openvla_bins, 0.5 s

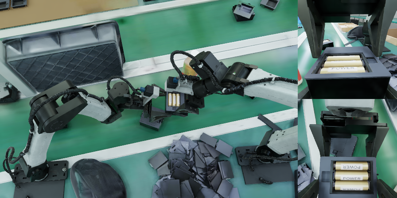R 105 3 804, -60 32 73, 4 -90 43, 82. L 73 20 843, 100 6 -3, -7 89 -44, 83. Camera 884, -2 -43 -90

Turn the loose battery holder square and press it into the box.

128 128 128 128 128 128 189 128 129 128 128 128 128 163
